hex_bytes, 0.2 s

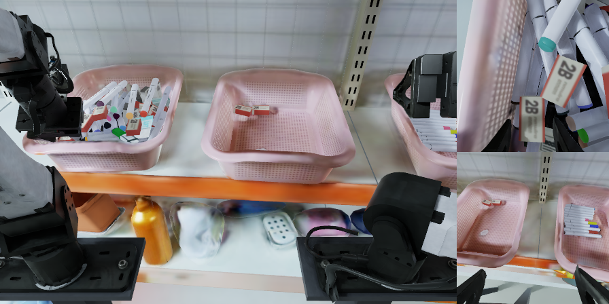R 258 191 352, -2 54 84, 100 1 2, 92. L -328 361 506, -15 89 44, 98 8 17, 42. Camera 425, -1 62 78, 100 2 0

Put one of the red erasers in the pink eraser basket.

8008008008008008000007E58048117FB7E7807A19
